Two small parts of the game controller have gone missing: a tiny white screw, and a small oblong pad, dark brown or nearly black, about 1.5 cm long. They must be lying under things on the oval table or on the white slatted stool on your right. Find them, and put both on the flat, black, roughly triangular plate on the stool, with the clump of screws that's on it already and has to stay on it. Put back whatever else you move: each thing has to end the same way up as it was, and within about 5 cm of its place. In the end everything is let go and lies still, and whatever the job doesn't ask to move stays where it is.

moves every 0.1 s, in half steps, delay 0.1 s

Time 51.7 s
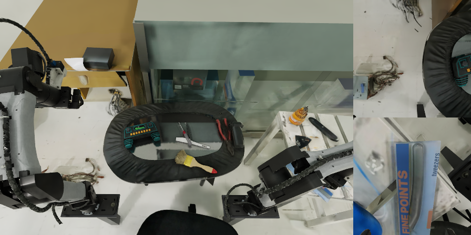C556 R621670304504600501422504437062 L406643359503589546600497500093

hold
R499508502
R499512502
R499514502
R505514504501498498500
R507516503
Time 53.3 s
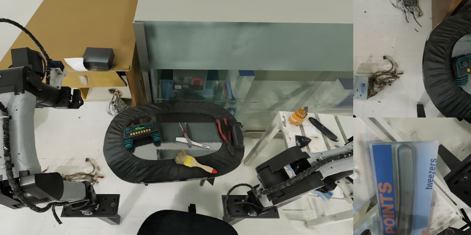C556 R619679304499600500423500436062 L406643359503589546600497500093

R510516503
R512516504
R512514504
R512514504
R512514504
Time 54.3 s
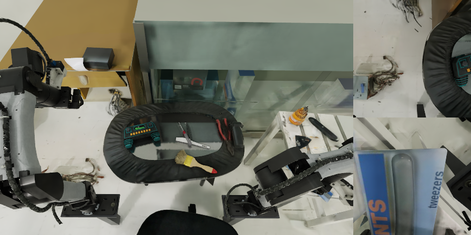C556 R618684303500600501423501436062 L406643359503589546600497500093

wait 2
R502498501
hold
R502496501500500500495
R502496501500500500495
R502496501500500500492
R503496500500500500492
R503496500500500500492
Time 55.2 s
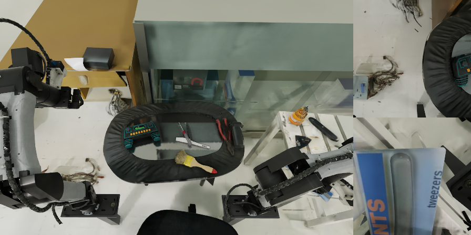C556 R618684303500600501423500436054 L406643359503589546600497500093

R504496501500500500492
R503496503501500498492
R503496503501500498492
R504496501501500498492
R503496503501500498492
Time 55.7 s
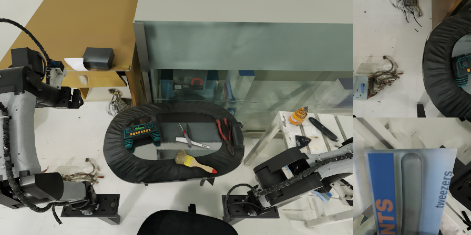C556 R618684303500600501423500436043 L406643359503589546600497500093

R503496503501500498495
R503496503501500498495
R503476503501500498506
R506456502
R520422514503500490500
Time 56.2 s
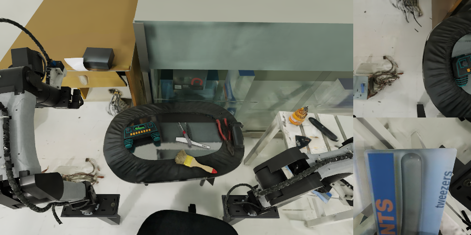C556 R618683303500600501423500436042 L406643359503589546600497500093

R531402525507500482500
R539392534510500478500
R541392541512502476500
R540406540509504479500
R536420535509504482500
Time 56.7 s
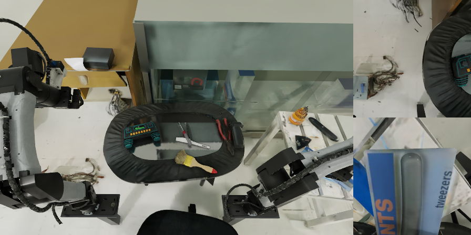C556 R626662309517598507426517435042 L406643359503589546600497500093

R524454522505506491500
R512480510503506497500
R508496506
R508498506
R511498506
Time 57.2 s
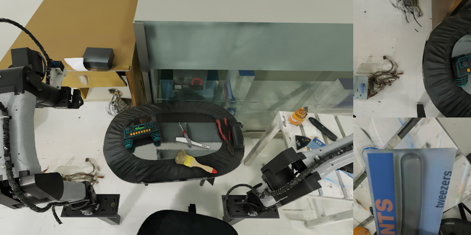C556 R628654311521597509426522436042 L406643359503589546600497500093

R511498506
R512496507
R512496507
R512496507
R512496507
R512496507
R511498506
R509496505
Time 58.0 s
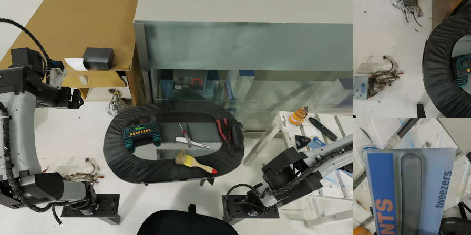C556 R628654312521597509426521436042 L406643359503589546600497500093

R509496502
R507496501
R507498501
R507498501
R507498501
R507498501
R507498501
R507498501
R507498501
R507498501
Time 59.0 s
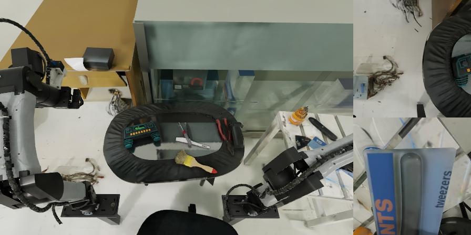C556 R628654312521597509426522437042 L406643359503589546600497500093

R504498501
hold
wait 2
R506508502
R509514505
R512520507
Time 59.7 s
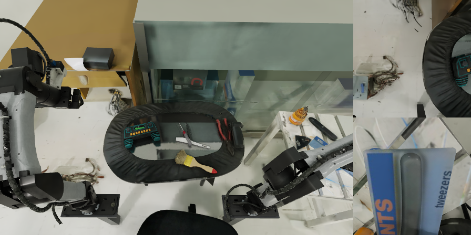C556 R629654312522597510426523437042 L406643359503589546600497500093

R509526508
R508530506
R506528505
R506528505
R505524504
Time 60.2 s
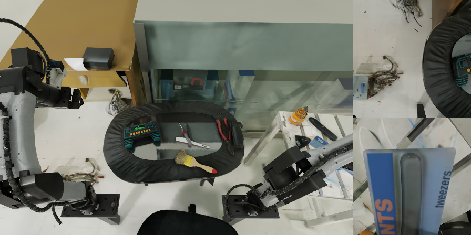C556 R631656314523597510426524437042 L406643359503589546600497500093

R500520503
R500516500
R497514497
R495514496
R494514498
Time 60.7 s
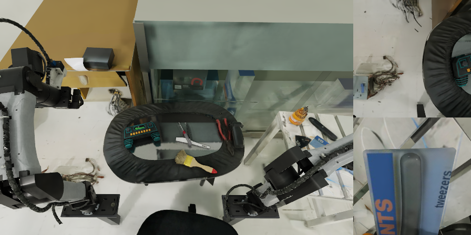C556 R632657315524597510426525437042 L406643359503589546600497500093

R494514498
R495514496
R495514496
R495514496
R495514496
R495514496
R495512496
R497508497
R498504499
hold
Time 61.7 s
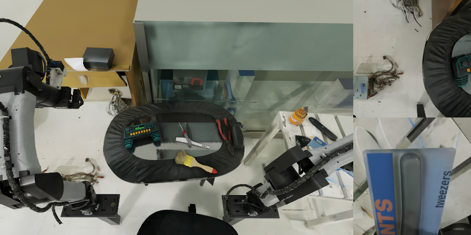C556 R632659314522597509426523437042 L406643359503589546600497500093

hold
R483522486495500509500
R467540474493500515500
R447560457488500524500
R436564448487500526500
R436560448488498524500
R443556453490498522500
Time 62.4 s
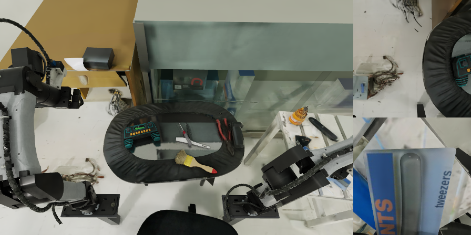C556 R625670309508600503422508437042 L406643359503589546600497500093

R461550468494496513500
R478548482498496506500
R492538491
R501528496501498496500
R503518497502498494500
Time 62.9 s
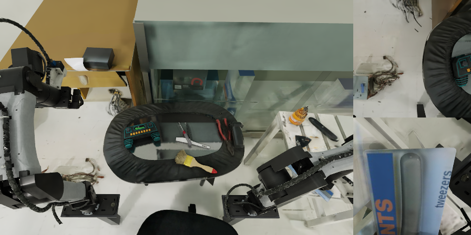C556 R618682304498600499422497437042 L406643359503589546600497500093

R503512497502498494500
R500506497501498496516
R498504496501498498516
R497504497500498500511
R500500500
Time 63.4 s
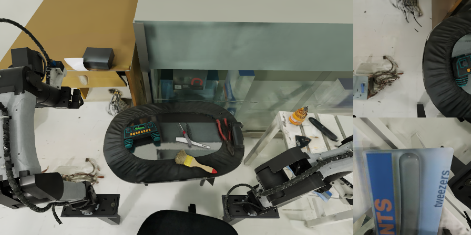C556 R619684304501600499422500437057 L406643359503589546600497500093

R500500500
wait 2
R498472499
R498444499
R514440509500488500500
R520452516500476500500
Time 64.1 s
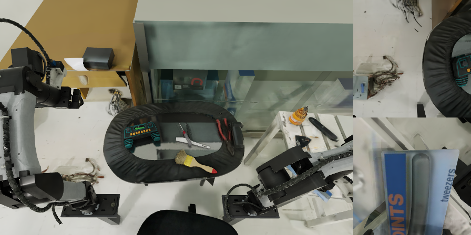C556 R621680305502600500423502437058 L406643359503589546600497500093

R533470529497456503506
R548472542496440505506
R559468545499434502505
R558468542500434500500
R549470538500438500500
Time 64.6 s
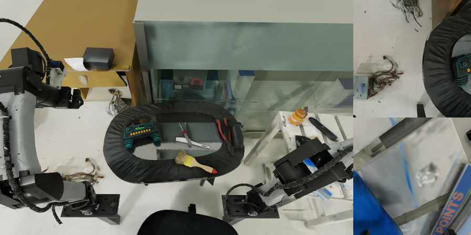C556 R633674312503600500442502418064 L406643359503589546600497500093

R543472535499440502500
R535476533499446502500
R529480528500452503500
R519484521499462504500
R513484516499468504500
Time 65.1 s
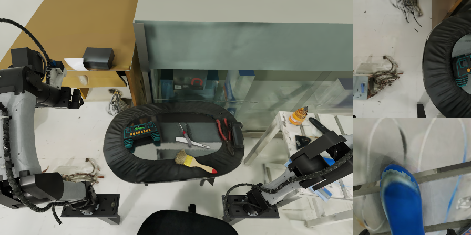C556 R643671319504600501470502405064 L406643359503589546600497500093

R501488511500478503500
R494490508500486503500
R489490504500492503500
R490490502500494503500
R492490504500494503500
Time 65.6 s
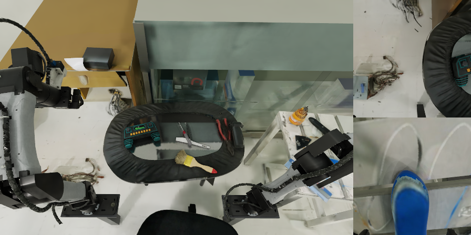C556 R645671321504600501479502402064 L406643359503589546600497500093

R493490502
R493490502
R493490502
R495490503
R495490503
R495490503
R493492502
R493492502
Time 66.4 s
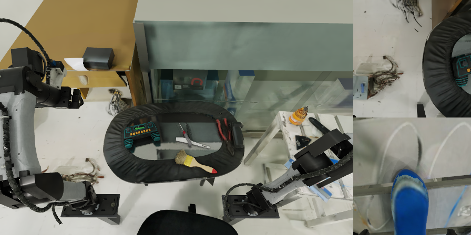C556 R645670321504600501480502402064 L406643359503589546600497500093

R495494503
R495494503
R495492503
R495494503
R495494503
R495494503
R495494503
R495494503
R497494503
R497496503
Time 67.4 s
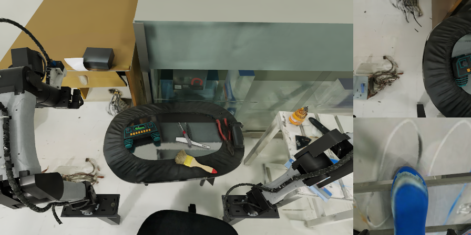C556 R645670321503600501481501402064 L406643359503589546600497500093

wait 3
R499506502
R499512502
R499514502
R497520500
R497524500500498503500
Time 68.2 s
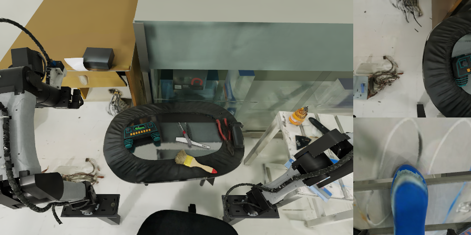C556 R644670321502600500481501402064 L406643359503589546600497500093

R499522502
R500520503
R499524502
R499522502
R499520502502500501500
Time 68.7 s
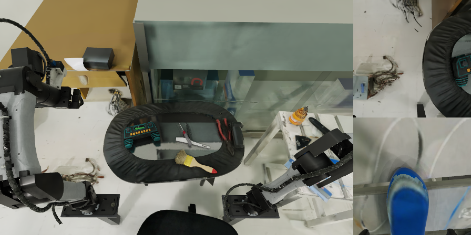C556 R644674321501600500482500402064 L406643359503589546600497500093

R500518503
R499518502
R499522502
R499522502
R499518502503498500500
